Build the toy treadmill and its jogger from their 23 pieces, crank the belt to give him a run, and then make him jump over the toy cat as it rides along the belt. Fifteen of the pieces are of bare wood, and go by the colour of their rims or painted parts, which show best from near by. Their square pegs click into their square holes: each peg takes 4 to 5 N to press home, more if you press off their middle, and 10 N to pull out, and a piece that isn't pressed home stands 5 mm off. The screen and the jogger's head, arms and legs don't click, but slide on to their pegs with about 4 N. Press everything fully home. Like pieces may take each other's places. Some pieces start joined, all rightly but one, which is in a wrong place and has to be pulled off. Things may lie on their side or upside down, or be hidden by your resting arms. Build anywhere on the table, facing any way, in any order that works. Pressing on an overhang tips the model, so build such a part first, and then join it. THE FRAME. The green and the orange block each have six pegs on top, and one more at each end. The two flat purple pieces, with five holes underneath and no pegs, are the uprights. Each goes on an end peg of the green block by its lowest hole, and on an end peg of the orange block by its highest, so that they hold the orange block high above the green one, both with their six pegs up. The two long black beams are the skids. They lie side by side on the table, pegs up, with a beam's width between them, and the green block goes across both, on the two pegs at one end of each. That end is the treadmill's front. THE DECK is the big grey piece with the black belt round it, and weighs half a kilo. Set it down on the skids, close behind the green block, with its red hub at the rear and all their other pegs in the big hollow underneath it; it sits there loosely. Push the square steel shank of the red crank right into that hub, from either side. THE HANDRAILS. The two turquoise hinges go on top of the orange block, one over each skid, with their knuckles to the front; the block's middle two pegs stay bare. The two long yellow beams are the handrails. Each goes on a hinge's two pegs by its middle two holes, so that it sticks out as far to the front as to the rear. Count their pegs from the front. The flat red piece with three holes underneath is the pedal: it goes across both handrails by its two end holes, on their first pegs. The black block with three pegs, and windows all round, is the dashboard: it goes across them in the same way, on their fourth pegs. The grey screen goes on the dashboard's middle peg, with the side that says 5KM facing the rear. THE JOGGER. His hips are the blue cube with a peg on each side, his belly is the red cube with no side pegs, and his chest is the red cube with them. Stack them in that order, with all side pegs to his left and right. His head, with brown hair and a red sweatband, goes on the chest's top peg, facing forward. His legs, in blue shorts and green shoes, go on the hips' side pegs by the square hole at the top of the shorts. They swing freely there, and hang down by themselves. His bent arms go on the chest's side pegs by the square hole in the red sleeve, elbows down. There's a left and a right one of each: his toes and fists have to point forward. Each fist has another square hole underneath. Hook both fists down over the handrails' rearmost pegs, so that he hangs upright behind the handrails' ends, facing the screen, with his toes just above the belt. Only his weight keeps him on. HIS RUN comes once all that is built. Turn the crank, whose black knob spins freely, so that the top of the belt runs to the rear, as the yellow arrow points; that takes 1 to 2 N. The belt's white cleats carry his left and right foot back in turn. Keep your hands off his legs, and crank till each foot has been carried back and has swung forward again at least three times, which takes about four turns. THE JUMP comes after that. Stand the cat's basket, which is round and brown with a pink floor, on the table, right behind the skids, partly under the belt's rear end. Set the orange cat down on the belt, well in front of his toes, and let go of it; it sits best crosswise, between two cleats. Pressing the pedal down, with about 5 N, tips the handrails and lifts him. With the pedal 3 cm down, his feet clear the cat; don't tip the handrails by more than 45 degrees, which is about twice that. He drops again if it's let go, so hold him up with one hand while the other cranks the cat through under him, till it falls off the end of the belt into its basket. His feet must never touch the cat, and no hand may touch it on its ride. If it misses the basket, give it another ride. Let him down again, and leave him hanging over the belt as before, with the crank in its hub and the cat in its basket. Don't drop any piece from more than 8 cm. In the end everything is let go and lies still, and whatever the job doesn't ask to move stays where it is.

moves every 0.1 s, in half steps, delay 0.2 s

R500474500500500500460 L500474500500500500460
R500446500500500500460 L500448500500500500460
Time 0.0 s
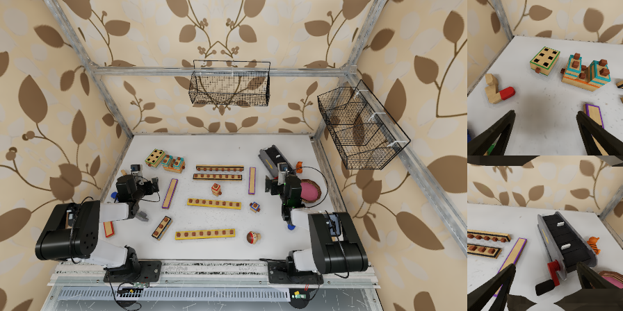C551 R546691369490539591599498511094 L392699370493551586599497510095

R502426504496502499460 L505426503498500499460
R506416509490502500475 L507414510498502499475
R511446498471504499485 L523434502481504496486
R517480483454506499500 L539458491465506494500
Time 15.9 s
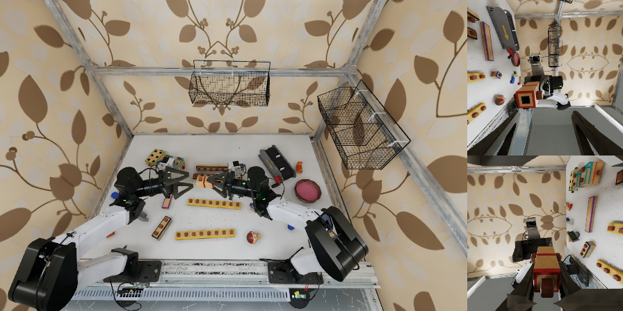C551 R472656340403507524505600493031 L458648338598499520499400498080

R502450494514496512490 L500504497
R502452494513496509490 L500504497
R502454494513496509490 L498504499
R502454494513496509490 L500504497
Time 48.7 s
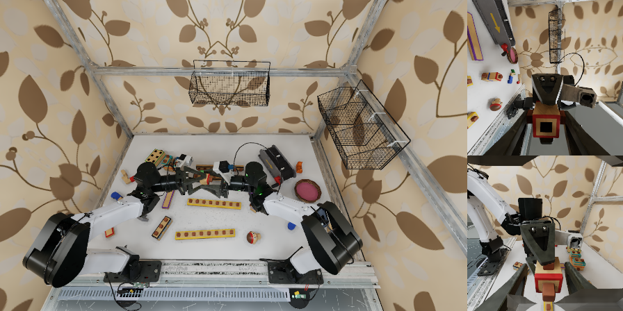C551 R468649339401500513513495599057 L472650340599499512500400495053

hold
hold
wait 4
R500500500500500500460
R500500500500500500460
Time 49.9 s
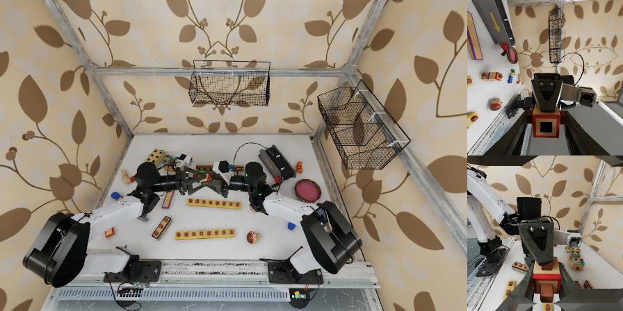C551 R468650339401500514514494599031 L472650339599499512500400495053

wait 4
L500500500500500500518
L500500500500500500518
L500500500500500500514
hold
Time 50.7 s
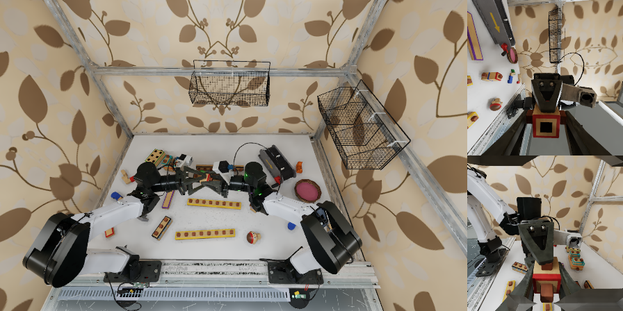C551 R467650339401500514514494599031 L472650339599499512500400495069

R503500502
R503500502
R503500502
R503500502
R503500502
R503500502
R503500502
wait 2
R528500503 L472500497
R555500505 L445500495
R558506512495502497490 L427502495500498503500
R545508510492502494490 L422508489500498503500
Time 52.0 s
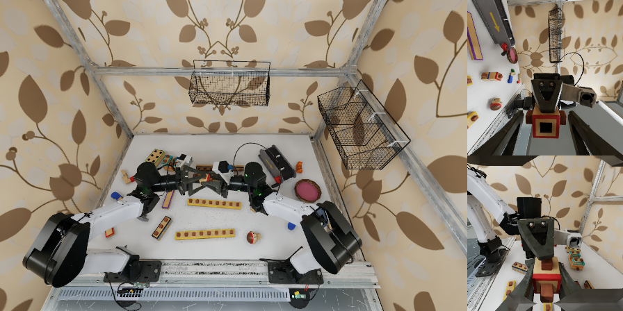C551 R469650340401500515515494599031 L470649340599499512500400495069

R523540533477512481490 L448540504497486515500
R516570560460526467490 L470574528493472527500
R521592574453536452490 L477610540492464549500
R531610581449542441490 L472632546494458564500
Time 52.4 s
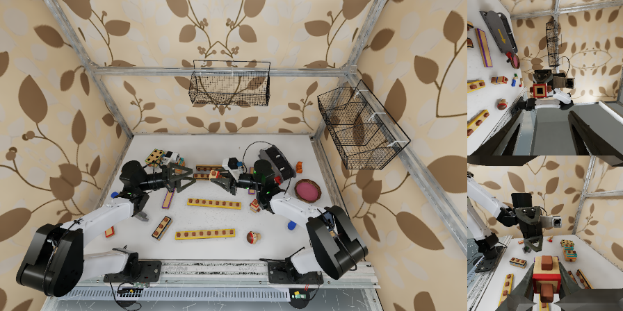C551 R476653345403507521521501598031 L460650343598502520504400491069

R548634561447542430490 L461640527496466581500
R561648541444540423490 L452646505498474592500
R580644512445534419490 L436646476496486598500
R592634495445530415490 L424644455493498603500
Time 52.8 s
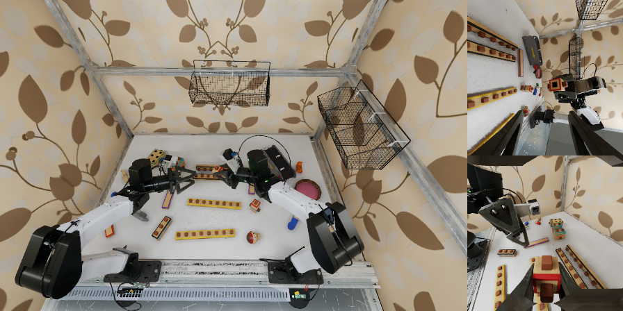C551 R479663356413534535540511591031 L457664349589527536531405495069

R607616471447522413490 L412630435490510603500
R617604453448516411490 L405616420487522601500
R630586431446508410490 L398598405484532599489
R638572417445504409490 L393584395479538595489
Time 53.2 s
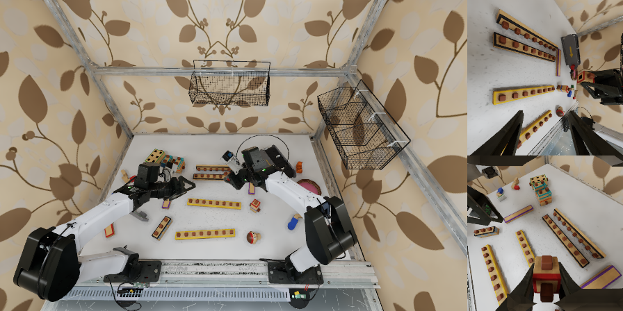C551 R492680357442575533560511579031 L448684345564568536574433496069

R644550401445496409490 L390564385477546591494
R647532391442490409490 L387550380472552588500
R618544407452490429490 L382534376468556583500
R587560427463492449490 L380522375465560580500
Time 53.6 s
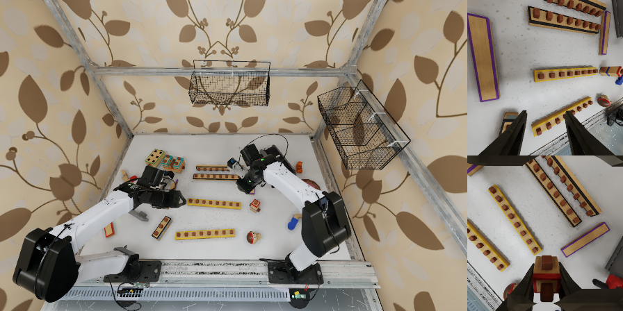C551 R510686348479597515564502577031 L435693333535591522593469482059

R556552449473494469490 L401536395468548563500
R537536462481496482490 L423552415472536546500
R522518476486496488490 L446546437478522531500
R518512478489498492490 L461536448480512520500
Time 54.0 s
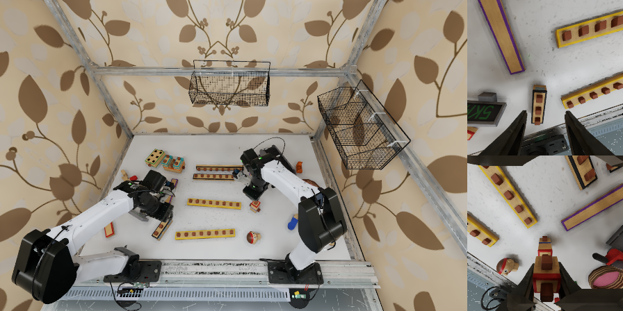C551 R518691342495600505562499578031 L424697323511599509593493464059

R515512479487498494490 L475518463485506514500
R513512478487498494490 L478514465486504510500
R513512478487498494490 L481514464486502510500
R513512478487498494490 L481514464487502508500
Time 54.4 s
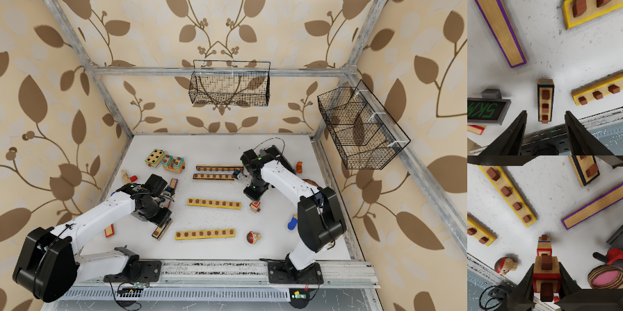C551 R519692342497600504562499579031 L421700321504600505591499458059

R513512478487498494490 L481514464487500508500
R513512478487498494490 L481514464485500507500
R512510479489498495490 L481514464485500507500
R510508483491498496490 L481514464485500507500
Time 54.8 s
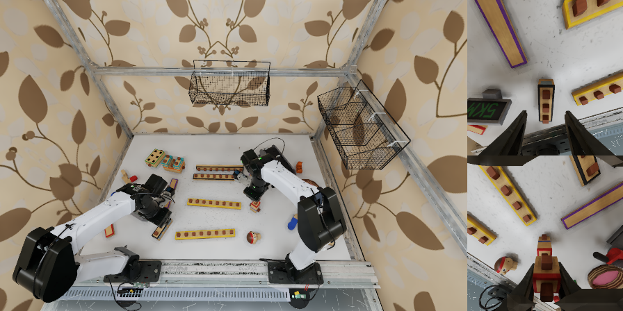C551 R519692341498600503561499579031 L421700321504600505590499457059

R505504489 L484514464485500507500
R505502493 L484514464485500507500
R503502495 L485510470488500506500
R502502497 L485508472488500506500
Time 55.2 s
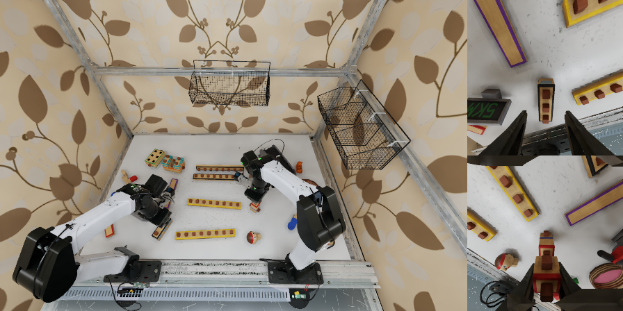C551 R520693339499600500561500579031 L421701320503600505590499457059

R501502496 L485508472488500506500
R501502496 L485508472488500506500
R501502496 L485508472488500506500
R501502496 L485508472488500506500
R501502496 L487508474489500505500
R501502496 L491506481492500504500
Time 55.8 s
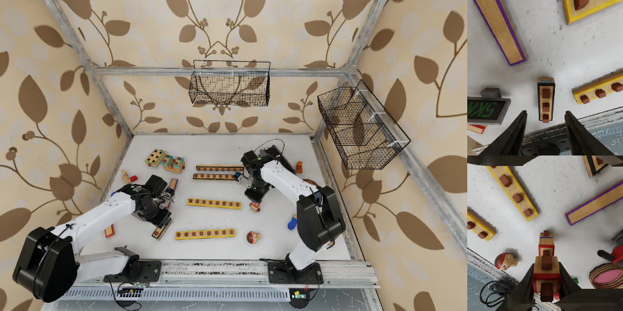C551 R521693339499600500561501580031 L420701319503600504590499457059

L495504489
L498502496
L498502496
L498502496
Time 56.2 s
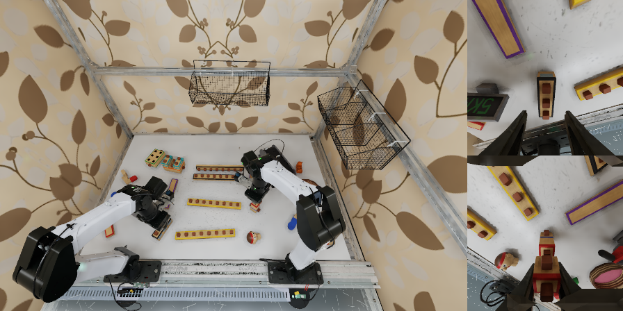C551 R521693339500600499561501580031 L419702317501600500590499457059

L498500496
R500506500
R502512501
R502516501
R501518506
R500514510
R498508513
R496502512505502503490
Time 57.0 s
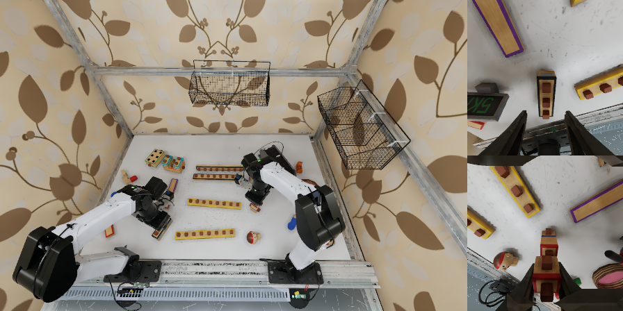C551 R522696337501600497561502579031 L419702317501600500590499457059

R496500512
R497500510
R499500509
R499500509
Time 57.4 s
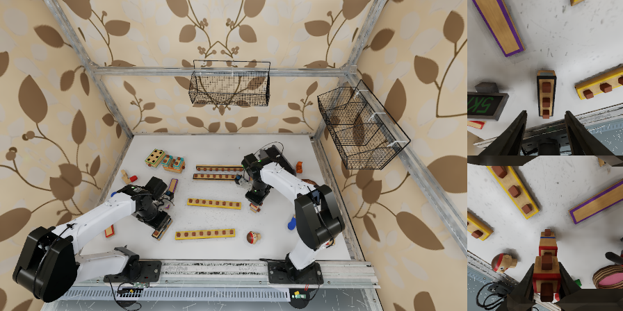C551 R522696338500600498561502579031 L419702317501600499590499457059

R497498508
R497498508
R497498508
R497498508
R497498508
R497498508
R497498508
R498498506
R499498504
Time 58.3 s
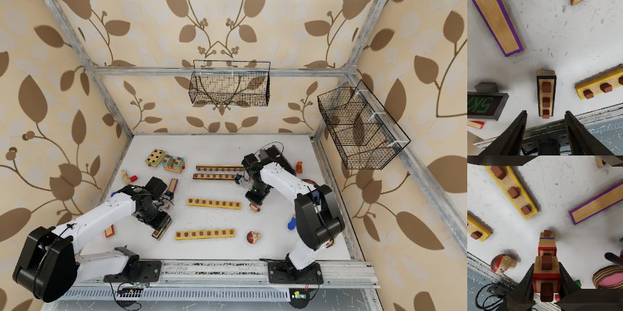C551 R522696338500600498561501579031 L419702316501600499590499457059

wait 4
R499500502
R497502500
hold
hold
hold
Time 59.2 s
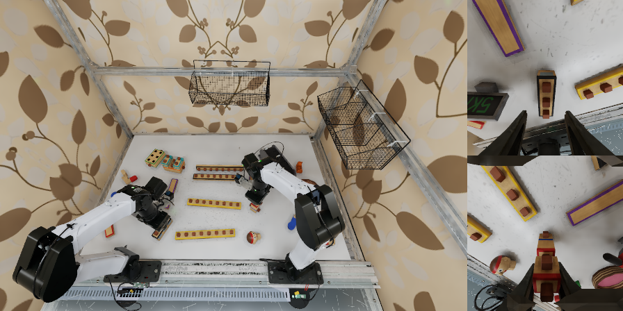C551 R522696339500600499561501579031 L419702316501600499590499457059

hold
R500504497
R500506497
R498506499
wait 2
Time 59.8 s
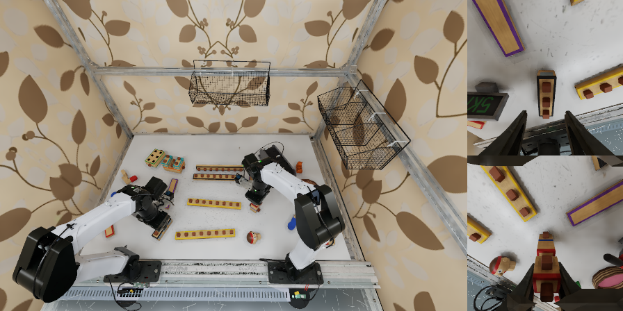C551 R522697339499600499561501579031 L419702316501600499590499457059

hold
hold
R500504500499500502490
R501506498
R500506500
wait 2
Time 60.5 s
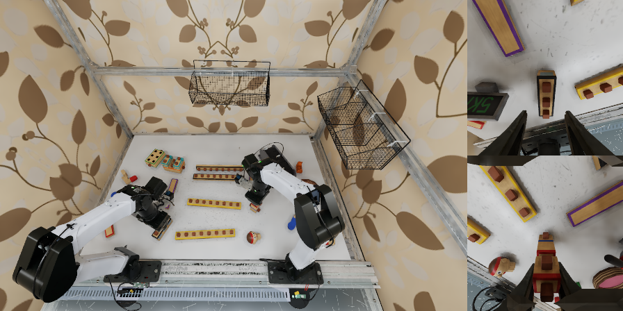C551 R522698339499600499561501579031 L419702316501600499590499457059

hold
hold
R502510494497500500490
R505518489493500500490
R508526486491500499490
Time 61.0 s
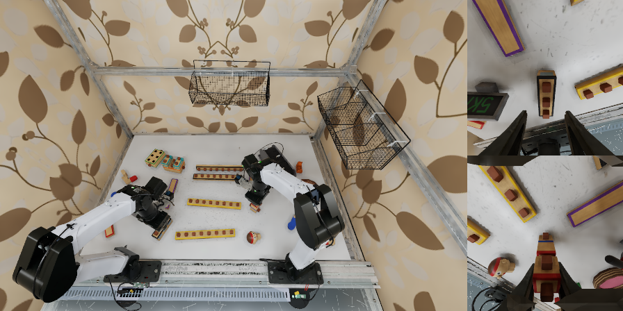C551 R521698339499600499561501579031 L419702316501600499590499457059

R511532481489500495490
R513538478486498492490
R517542473484498491490
R517542473484498491490
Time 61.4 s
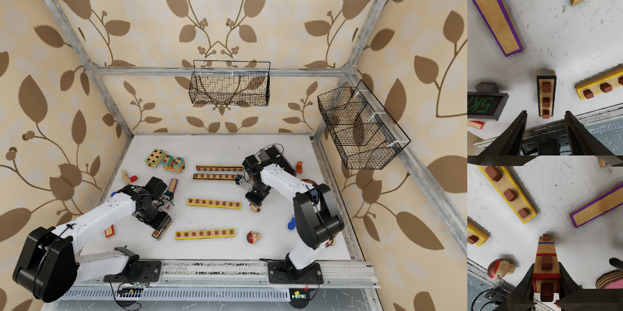C551 R521699339498600499562502579031 L419702316501600499590499457059

R516542474484498491490
R517540473484498491490
R516540474484498491490
R513530482490498493490
R508518489493498495490
R503508495497498498490
R500498503502498501490
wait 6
R502472501
R502446501
R502440497500522500490
R499440494502544501490
R503454482500566500490
R503460478500580500490
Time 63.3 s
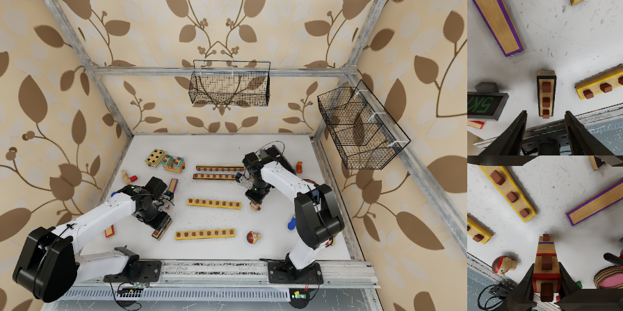C551 R521695339498600498567503574031 L419702316501600499590499457059

R502462480502590501490
R501466481504594501490
R501470478503594500490
R500474476502594501490
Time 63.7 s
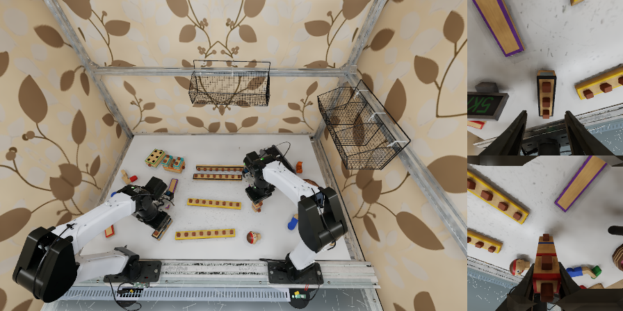C551 R522692337498600498591502541031 L419702316501600499590499457059

R501480474500594500490
R503484475500594500490
R501510478503576500490
R500536483503558500490
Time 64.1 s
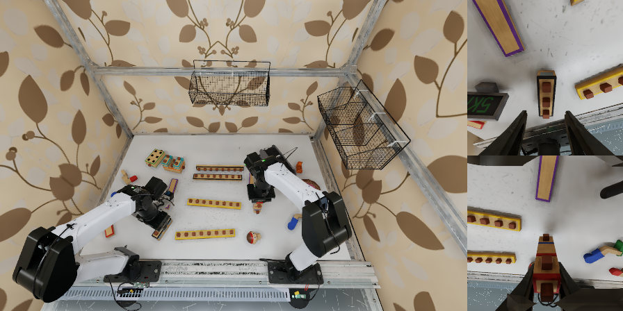C551 R522691335498600498600502502031 L419702316501600499590499457059

R497532490504536501490
R492510504508520503490
R488490514512510504490
R490488510510504503490
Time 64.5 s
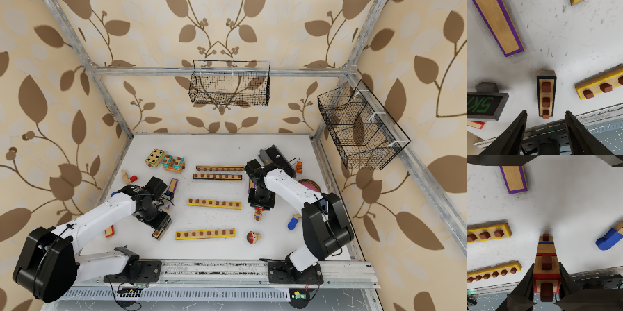C551 R523697330499600496596500473031 L419702316501600499590499457059

R493488507506502502490
R495488504506500502490
R496488502
R496488502
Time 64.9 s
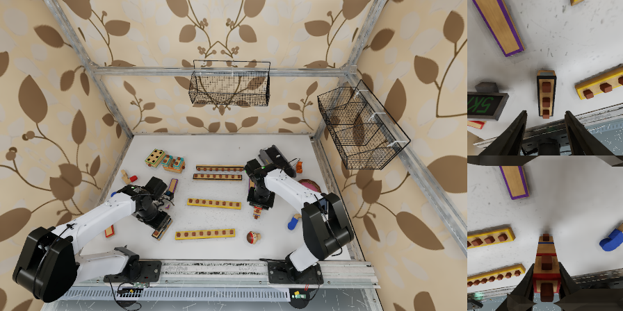C551 R523697331498600497596501471031 L419702316501600499590499457059

R496488502
R496488502
R496488502
R496488502
R498490503
R499492502
R500496503
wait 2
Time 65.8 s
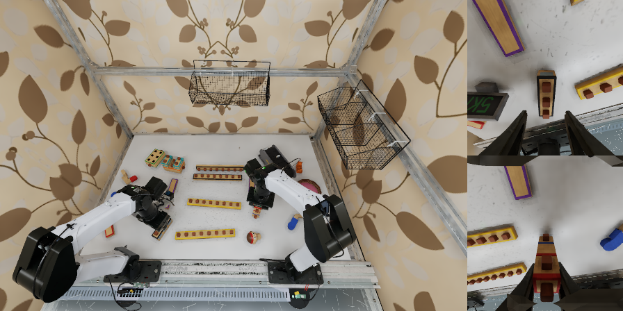C551 R522696331497600499596503472031 L419702316501600499590499457059

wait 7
R500506503
R499512502501500498490
R499518502
R498522499500500497490
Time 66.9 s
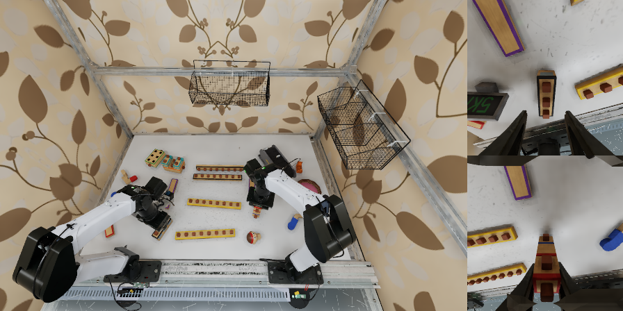C551 R522696332497600500596503472031 L419702316501600499590499457059

R501528496
R501530496496500495490
R503526495
R503522495495500497490
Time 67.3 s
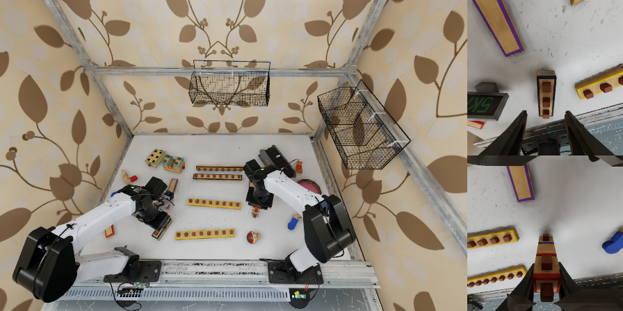C551 R521697332497600502596503472031 L419702316501600499590499457059

R505522493495500497518
R505522493493500495518
R506522492493500495515
R505520493493500495500
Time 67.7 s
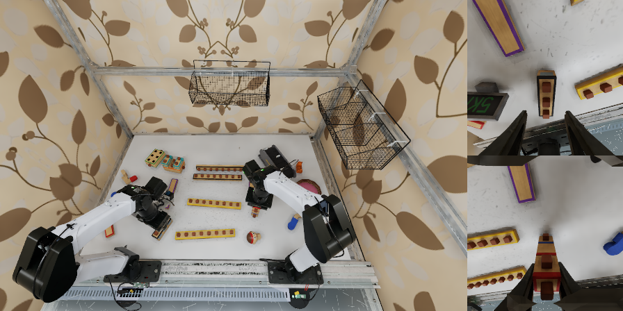C551 R521697333498600503596503472047 L419702316501600499590499457059

R506520492493500495500
R506520492492500497500
R504520491492500497500
R504520491492500497500
R504520491492500497500
R504520491492500497500
R504520491492500497500
R503518492494500498500
R503512495
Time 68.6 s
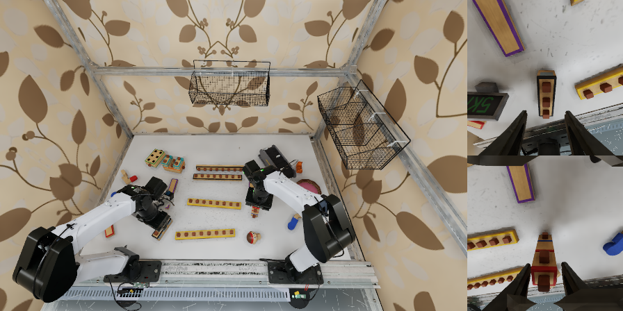C551 R521698333498600502596502472047 L419702316501600499590499457059

R501506498
hold
hold
hold
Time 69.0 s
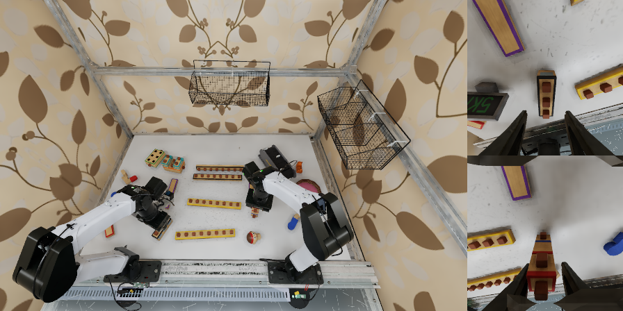C551 R522699332499600501596501472047 L419702316501600499590499457059

hold
L500522500
L502538501
L502548501
L504540505
L505532511
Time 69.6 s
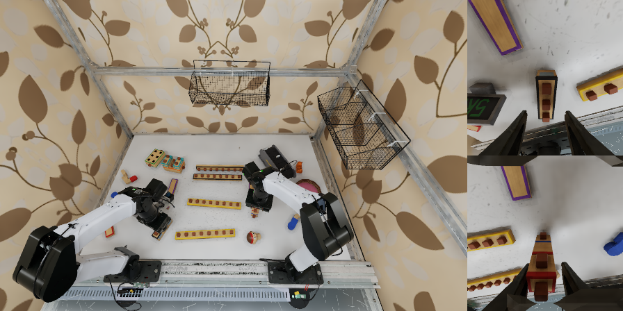C551 R522700332499600501596501472047 L418706315500600498590499457059

L505528513
L505528511
L504526508
L503524507
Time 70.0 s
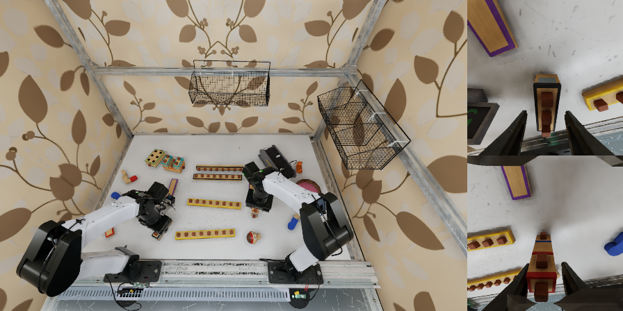C551 R522700332499600500596501472047 L418710316500600499590499457059

L503522507
L503524507
L504518505
L502512504
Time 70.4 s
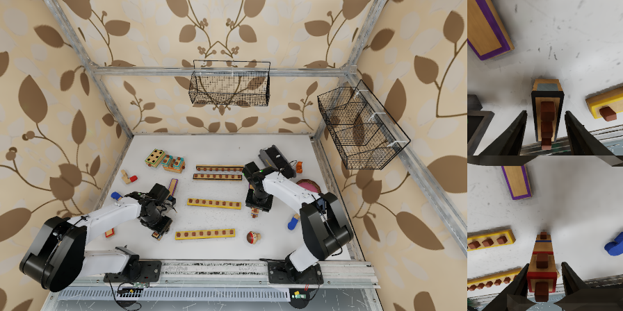C551 R522700332499600500596501472047 L419713316501600499590499457059

L502508504
L500506503500502500460
L502506501500502500460
L500506500500502500470
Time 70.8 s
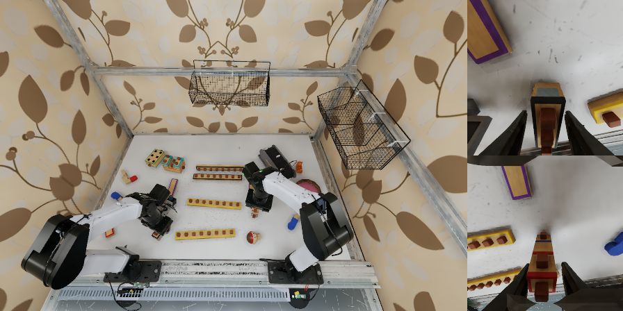C551 R522700332499600500596501472047 L419714316501600500590499457039

L500506500500502500479
L500506500499502502479
L500506500499502502479
L500506500
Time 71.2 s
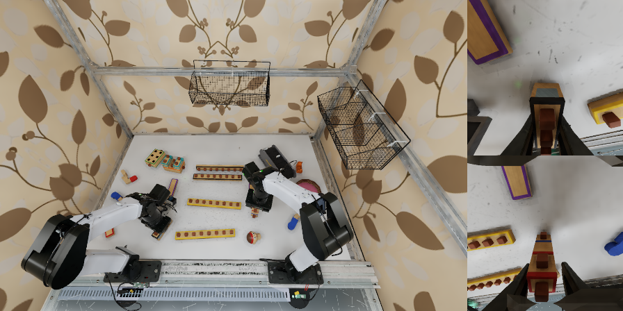C551 R522700332499600500596501472047 L419714316501600500590499457031

L500506500
L500506500
L500506500
L500506497
L500506497
L498506499
L500506497
R500474500 L498480499
R500450500 L500454500
R500412500 L502412501
R500384503 L504378505
R520396507509496501500 L513392509501496498490
R540420506515490503500 L518424506494494501490
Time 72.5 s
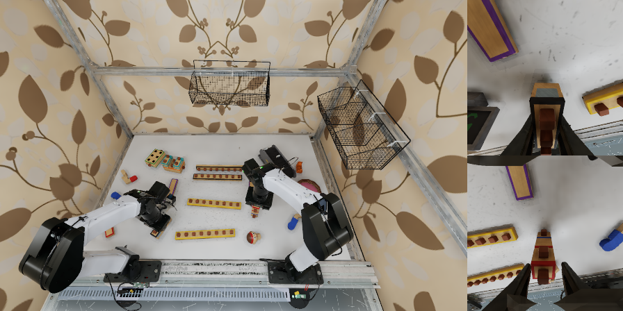C551 R521694333499600500596501473047 L419707318501600501590500457031

R583438518532478500500 L548454522489484505490
R615442538548468498500 L580460547490474503490
R637444541564458486500 L613468568497466500490
R641442547572452475500 L629474574501460498490
